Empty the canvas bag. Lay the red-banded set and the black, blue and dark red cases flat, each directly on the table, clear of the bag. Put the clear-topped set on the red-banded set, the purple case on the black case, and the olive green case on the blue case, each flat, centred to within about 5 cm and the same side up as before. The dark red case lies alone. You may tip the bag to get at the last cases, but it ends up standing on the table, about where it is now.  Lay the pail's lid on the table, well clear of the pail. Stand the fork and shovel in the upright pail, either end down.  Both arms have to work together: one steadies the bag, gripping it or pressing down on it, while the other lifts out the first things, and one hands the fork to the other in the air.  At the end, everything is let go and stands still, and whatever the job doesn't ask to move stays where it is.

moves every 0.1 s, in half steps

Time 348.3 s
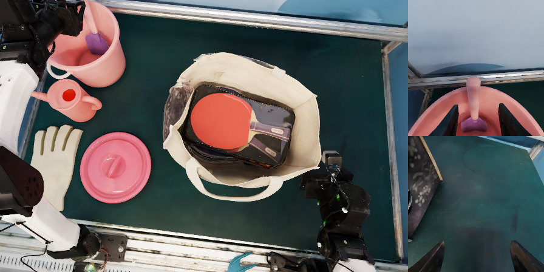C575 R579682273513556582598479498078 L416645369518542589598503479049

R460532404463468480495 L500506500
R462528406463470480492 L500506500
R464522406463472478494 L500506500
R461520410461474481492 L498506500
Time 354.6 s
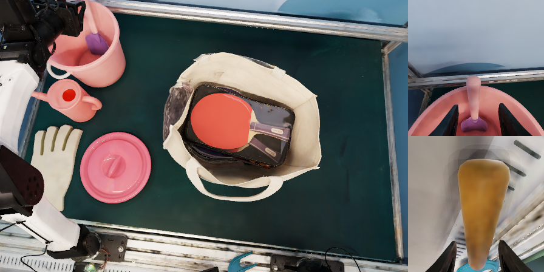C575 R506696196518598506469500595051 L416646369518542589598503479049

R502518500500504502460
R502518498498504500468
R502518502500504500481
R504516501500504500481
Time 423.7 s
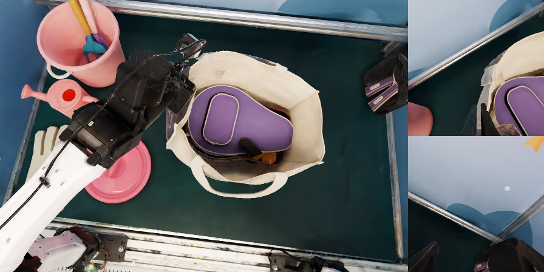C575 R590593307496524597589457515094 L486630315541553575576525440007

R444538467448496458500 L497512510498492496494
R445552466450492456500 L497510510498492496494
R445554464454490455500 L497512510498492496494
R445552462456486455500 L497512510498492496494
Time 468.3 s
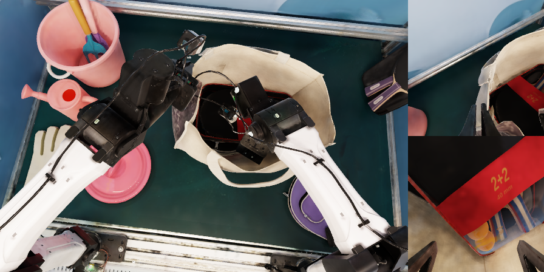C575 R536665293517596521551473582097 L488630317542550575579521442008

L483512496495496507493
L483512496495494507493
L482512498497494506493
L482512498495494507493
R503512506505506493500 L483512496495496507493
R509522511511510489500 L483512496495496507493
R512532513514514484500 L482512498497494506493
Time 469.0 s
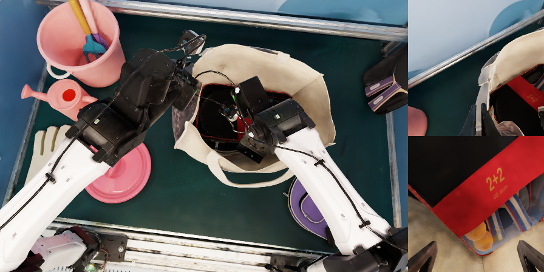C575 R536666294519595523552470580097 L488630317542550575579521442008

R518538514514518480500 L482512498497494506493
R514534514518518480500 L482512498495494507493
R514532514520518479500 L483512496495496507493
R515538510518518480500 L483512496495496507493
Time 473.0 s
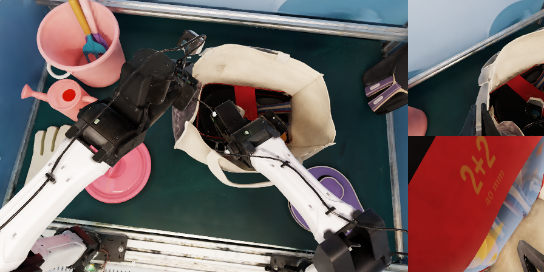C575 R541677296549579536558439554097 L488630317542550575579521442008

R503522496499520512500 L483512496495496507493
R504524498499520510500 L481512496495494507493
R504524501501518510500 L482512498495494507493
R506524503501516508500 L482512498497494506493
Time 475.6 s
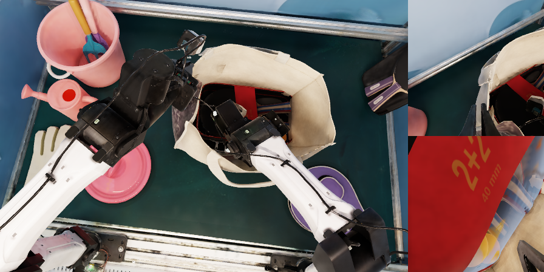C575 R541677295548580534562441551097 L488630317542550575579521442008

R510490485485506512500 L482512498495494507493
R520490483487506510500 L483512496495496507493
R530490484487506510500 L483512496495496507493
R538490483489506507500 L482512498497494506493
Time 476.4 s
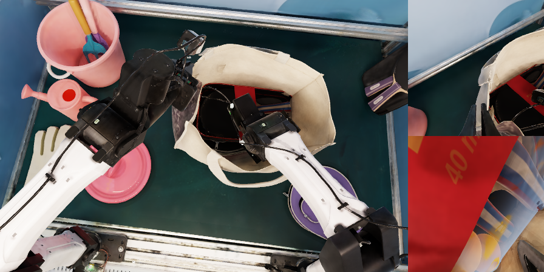C575 R548679295545585526568448552097 L488630317542550575579521442008

R516490496503496496500 L482512498497494506493
R512490499503496496500 L483512496495496507493
R510494501505496493500 L483512496495496507493
R508496501505496493500 L483512496495496507493
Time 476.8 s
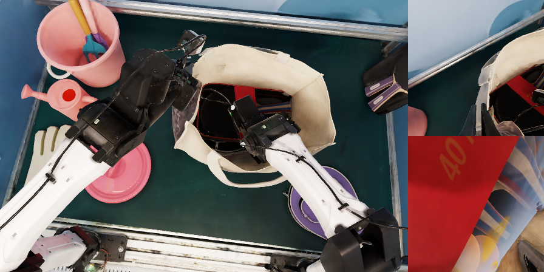C575 R549679295547584529565445553097 L488630317542550575579521442008

R508498503507496495500 L482512498497494506493
R509496507506496497500 L482512498497494506493
R509494509506494497500 L482512498495494507493
R514492512508494497500 L482512498495494507493
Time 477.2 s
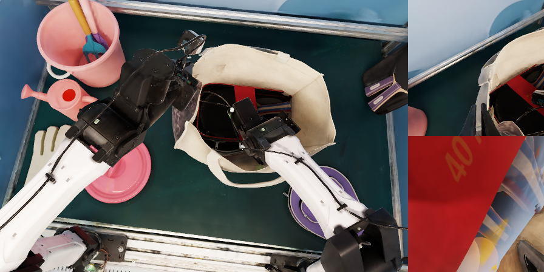C575 R549680295548582531562443554097 L488630317542550575579521442008

R514490514508494497500 L483512496495496507493
R516492512508496497500 L483512496497496506493
R515490510506500497500 L482512498497494506493
R515490510506500497500 L482512498497494506493
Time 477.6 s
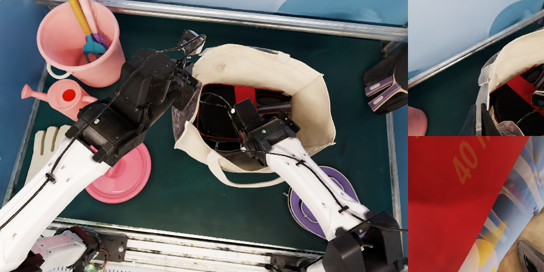C575 R549680296547582533560442555097 L488630317542550575579521442008

R515490510506502497500 L482512498495494507493
R515490510506502497500 L483512496495496507493
R515490510506502497500 L484512498495496507493
R515490510506502497500 L482512498497494506493
R515490510506502497500 L481512496497494506493
R515490510506502497500 L482512498495494507493
R515490510506502497500 L483512496495496507493
R515490510506502497500 L483512496495496507493
R513492508506502497500 L482512498497494506493
R513492508506502497500 L482512498497494506493
R514484512508500497500 L482512498495494507493
R512480517510496497500 L483512496495496507493
R510472519509492495500 L483512496495496507493
R509466521511490495500 L481512496497494506493
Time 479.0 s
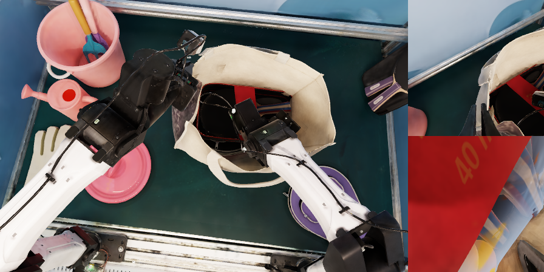C575 R549680296547581534559442557098 L488630317542550575579521442008

R507458521513488494500 L482512498497494506493
R505452522513486494500 L482512498495494507493
R503444524515486494500 L483512496495496507493
R501438522515486494500 L483512496495496507493
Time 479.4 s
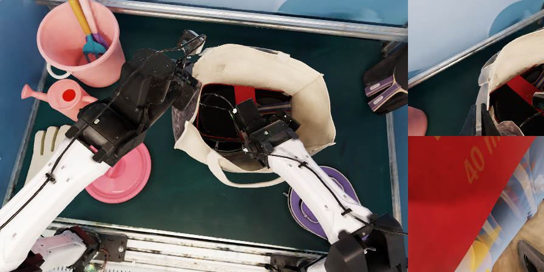C575 R549679297547580536553441561098 L488630317542550575579521442008

R497432523518486498500 L482512498497494506493
R497424525520484498500 L482512498497494506493
R495418525520482500500 L483512496497496506493
R495412525520482502500 L483512496495496507493
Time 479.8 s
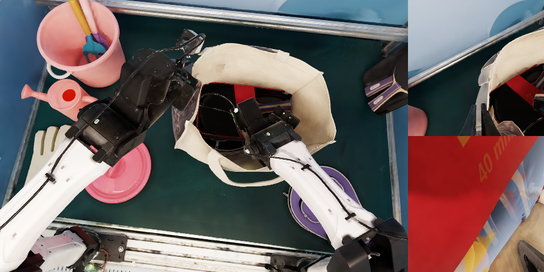C575 R549676298545580540546440566098 L488630317542550576579521443008

R493412525521480504500 L483512496495496507493
R493412525521480505500 L485512496497498508493
R491404527523480507500 L485512496497498508493
R492396529525480509500 L485512496497498508493
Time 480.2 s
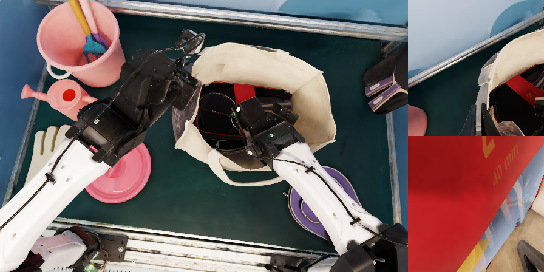C575 R548675299542580543538442572098 L488630317542550576580521443008

R490388531528478511500 L485512496497498508493
R488380536529478510500 L485512496497498508493
R489372538532476514500 L485512496497498508493
R487364540534476516500 L485512496497498506493
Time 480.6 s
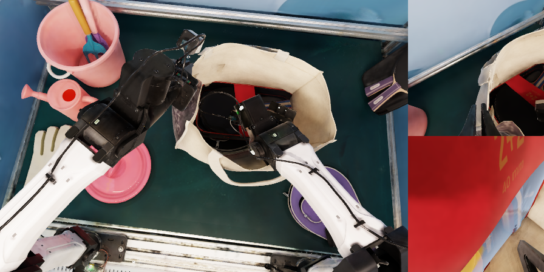C575 R548674299538581544531444577098 L488630317541550576579521443008

R485356544536474516500 L483512496497498506493
R487358542538480515500 L484512498497498508493
R487360540540486515500 L484512498497498508493
R489360540542490515500 L484512498497498508493
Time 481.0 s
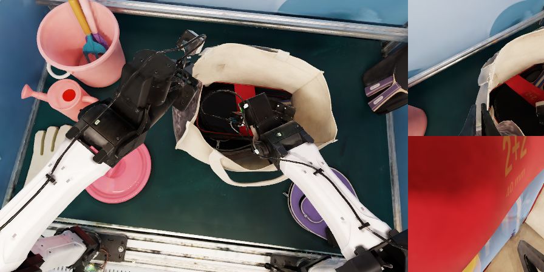C575 R547674300534583544525447581098 L488630317542550576579521443008

R489360538542492515500 L482512498497498508493
R490360537542494515500 L482512498497498508493
R490360537542494515500 L482512498497498508493
R490360537542494515500 L484512498497498508493
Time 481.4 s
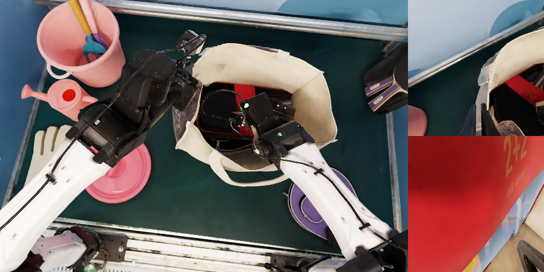C575 R547674300533583544524447581098 L488630317542550576579521443008

R490360537542494515500 L484512498497498508493
R490360537542496515500 L484512498497498508493
R490362537542496515500 L482512498497498508493
R490362537544496515500 L482512498497498508493
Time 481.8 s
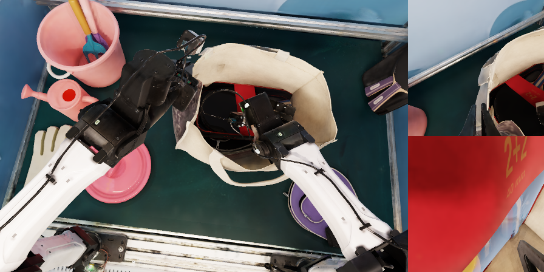C575 R547674300533584544524448582098 L489630317542550576579521443008

R490362537544496515500 L484512498497498508493
R490362537544496515500 L484512498497498508493
R500500500500500500500 L482512498497498508493
L482512498497498508493
R500496502 L482512498497498508493
R500494502 L484512498497498508493
R502486504503510506500 L482512498497498508493
R507478505503520512500 L482512498497498508493
R509472507504530518500 L482512498497498508493
R511462507505534522500 L484512498497498508493
R509454507505532522500 L484512498497498508493
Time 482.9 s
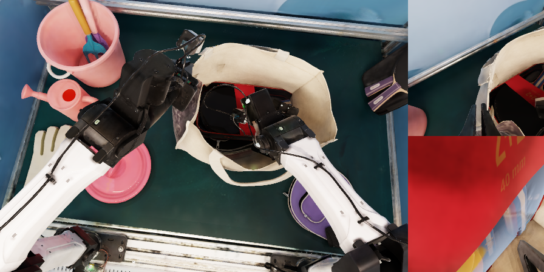C575 R548674299534586538535451580098 L488630317542550576580520443008

R509450509507530521500 L484512498497498508493
R507446511506520519500 L483512496497498508493
R506444515506514519500 L483512496497498508493
R504440520508508517500 L483512496497498508493
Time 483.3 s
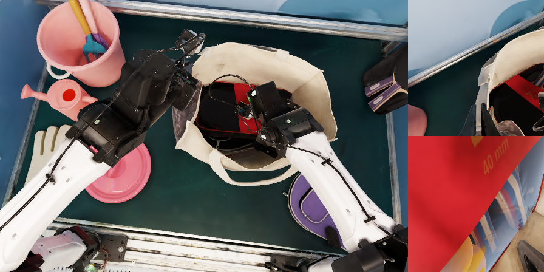C575 R549672299531589533544456578098 L488630317541550576580520443008

R505436522510506515500 L483512496497498508493
R501434528514500512500 L485512496497498508493
R500432532519496510500 L485512496497498508493
R496430537521490507500 L485512496497500508493
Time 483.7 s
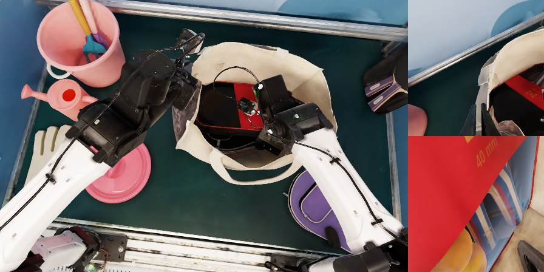C575 R550668300527591532546459579098 L488630317541550576580520444008

R495426539523486505500 L485512496497500508493
R493420541527484505500 L485512496497500508493
R493418541529484505500 L485512496497500508493
R491414543531482506500 L487512496497500508493
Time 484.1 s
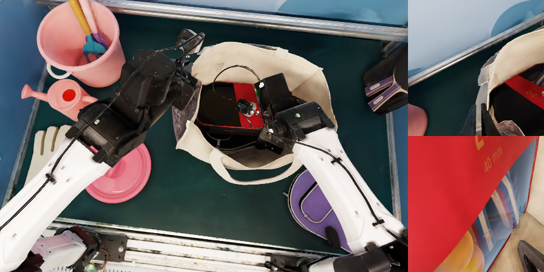C575 R549667301525591533539459583098 L488630317541550576580520444008

R491410545533480506500 L487512496497500508493
R490402548537478506500 L487512496497500508493
R488400552539476505500 L487512496497500508493
R486398552539476507500 L487512496497502508493
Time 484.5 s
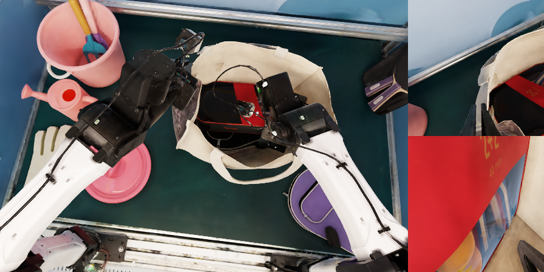C575 R548663302522590538529456585098 L488630317540550577581520444008

R486400554539476507500 L487512494497502508493
R486404554539478507500 L487512494497502508493
R485404556539478507500 L489512493497502508493
R487406556539478507500 L489512493497502508493
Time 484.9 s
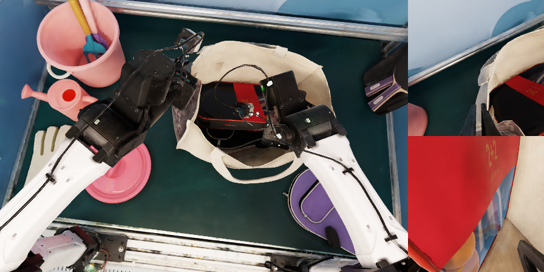C575 R548660303518588543518454587098 L488630317540550577581520445008

R489408556539480509500 L489514493495504511493
R490408554539480509500 L489514493495504511493
R490408552537480508500 L489514493495504511493
R492414549535486508500 L489512493497504510493
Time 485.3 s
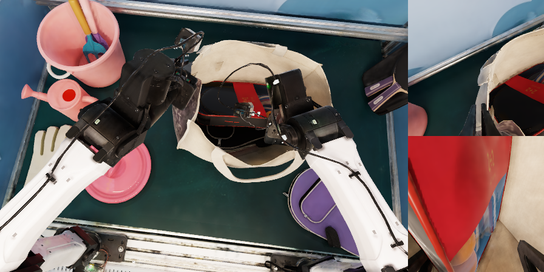C575 R547658304514587547511452587098 L488630317540550577581520445008

R491422545533490508500 L489514491495504511493
R493426543531496510500 L489512491495504511493
R495426543531498510500 L489514491495504511493
R495426541531500510500 L489512491495504511493
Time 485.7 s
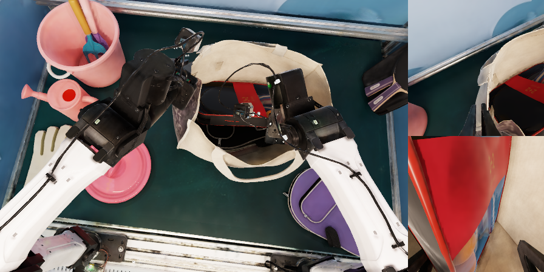C575 R547658305513587548507451587098 L488630317540550577581520445008

R495426541531500510500 L489514491495504511493
R495430539531500510500 L489512491497504510493
R494444535525500509500 L489512491497504510493
R488472520515498506500 L489512491495504511493
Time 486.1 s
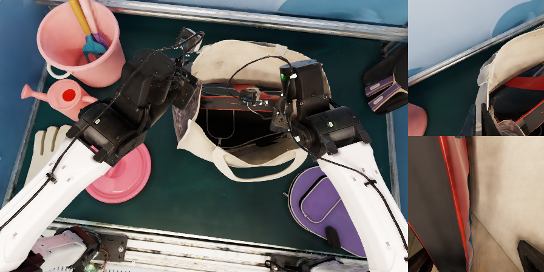C575 R549647312511577563511436576098 L488630317540550577581520445008

R481508494496494502500 L489514491495504511493
R481530474484492502500 L489512491495504511493
R486534469482494500500 L487512492495504511493
R488534469482494500500 L487512492495504511493
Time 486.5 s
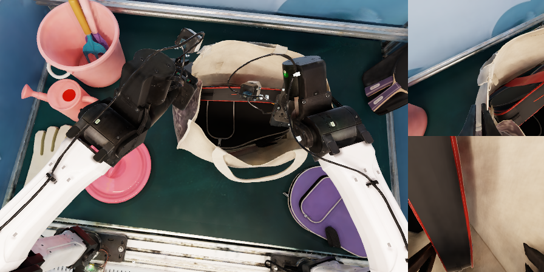C575 R549645314511575565512434574098 L488630317540550577581520444008

R490532471482496500500 L487512492495502509493
R495530474484496500500 L485512494495502509493
R500524480488498499500 L483512494497498508493
R502520486492500499500 L483512494497498508493
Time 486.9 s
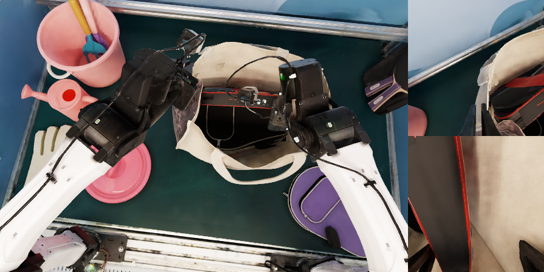C575 R547647312509578562510437577098 L488630317541550576580520443008

R503514490494500499500 L483512496495498509493
R503504496 L483512496495498509493
R502498502 L483512494497498508493
R502496504 L483512494497498508493
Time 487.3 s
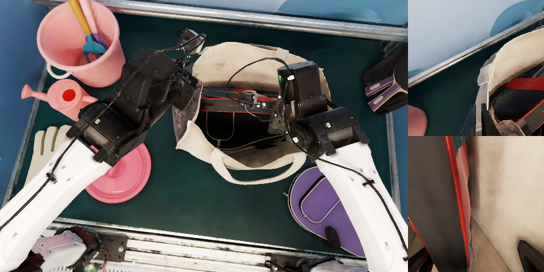C575 R547649310509580559510440580098 L488630317542550576580521443008

R502496504 L483512496497498508493
R502496504 L483512496497498508493
R502496504 L483512496497498508493
R500496504 L483512496497498508493
R500496504 L483512496497498508493
R499496504 L483512494495498509493
R499496504 L483512496497498508493
R499502504502500500491 L483512496497498508493
R497508506502500500491 L483512496495498509493
R497514508502500500487 L483512496497498508493
R497520510502502500491 L483512494497498508493
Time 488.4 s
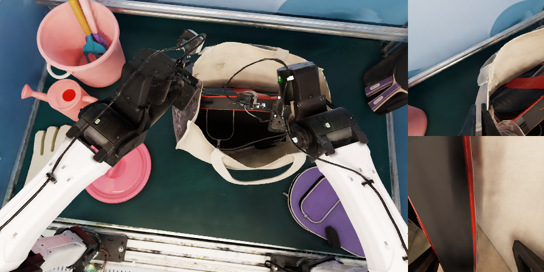C575 R547650310509580559510441580083 L488630317542550576579521443008

R496522513502500502490 L483512496497498508493
R494522515504500501495 L483512496497498508493
R492524517504498503493 L483512494495498509493
R490524517504498503495 L483512496497498508493
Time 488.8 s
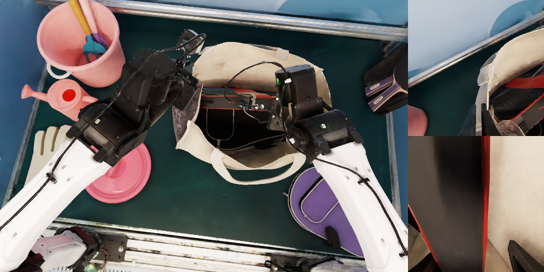C575 R547653310508580559510440580073 L488630317542550576579521443008

R488524518503496506492 L483512496495498509493
R488524520503496506495 L483512496497498508493
R488524520503496506493 L483512496497498508493
R486526520503496506495 L483512496495498507493
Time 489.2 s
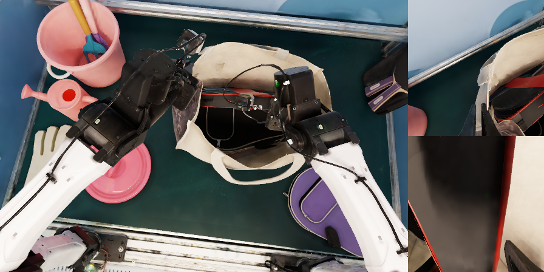C575 R546655311506580560510440579064 L488630317542550576579521443008

R486524518502496504500 L483512496497498508493
R490522517 L483512496497498508493
R492520515 L483512496495498509493
R493522509500498500486 L483512496495498507493
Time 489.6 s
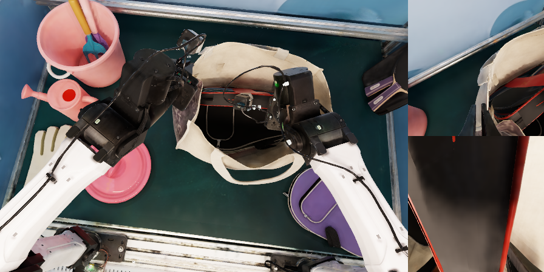C575 R545655311504579561511439579060 L488630317542550576579521443008

R492526503500498500486 L483512496497498506493
R494526503500498500492 L483512496497498508493
R497518504500498500460 L483512496495498509493
R499512504500500500460 L483512496497498506493
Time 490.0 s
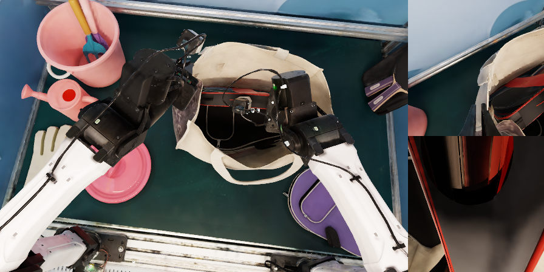C575 R545659310504581558508441581044 L488630317542550576579521443008

R497504510504500501460 L483512496497498506493
R494496519509502505460 L483512496495498509493
R494496519509502505460 L483512496495498509493
R494496519509502505460 L483512496497498506493
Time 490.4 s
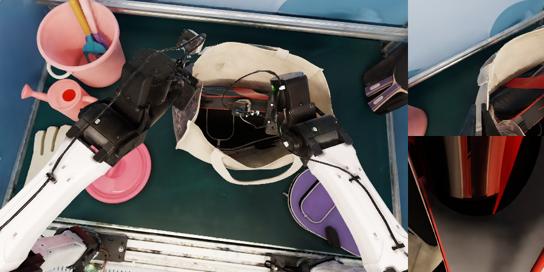C575 R545659309504582558507442581042 L488630317542550576579521443008

R496494519509504505490 L483512496497498506493
R496494519509504505490 L483512496495498507493
R496494519509504505490 L483512496495498509493
R494494519509502505490 L483512496495498509493
R494494519509502505490 L483512496497498506493
R494494519508502503490 L483512496497498506493
R496494519508504503490 L483512496497498506493
R496494519508504503490 L483512496495498507493
R494494519507502505490 L483512496495498509493
R494494519507502505490 L483512496497498508493
R494494519509502505490 L483512494497498506493
R494494519509502505490 L483512496495498507493
R494494519508502503490 L483512496497498508493
R489466507511504505490 L483512496497498506493
R481436496513504506490 L483512496495498507493
R472418483509502511490 L483512496495498509493
R462400472506500515490 L483512496497498508493
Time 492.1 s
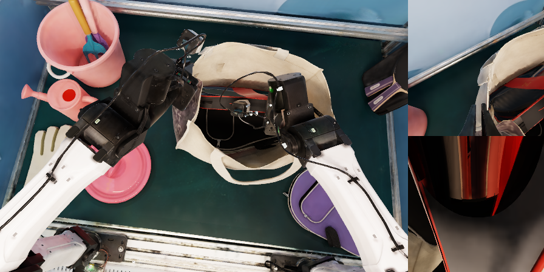C575 R544658308506582558508442581042 L488630317542550576579521443008

R465390462493500521490 L483512496497498506493
R468388454479498525490 L483512496497498506493
R480406456467504528490 L485512496497498506493
R493442457455508530490 L485512496497498506493
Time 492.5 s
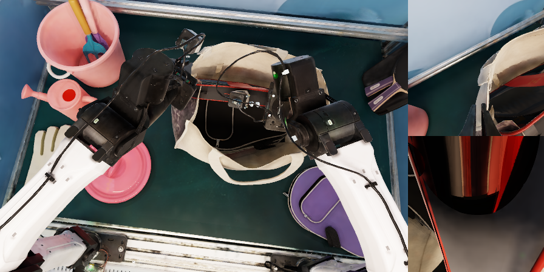C575 R540643307499585552514448585042 L488630317541550576579521443008

R498468452448512535490 L487512494495498507493
R501472445448516539490 L489512493495498507493
R501450429457516546490 L489512493495498505493
R500430417464514551490 L487512494495498505493
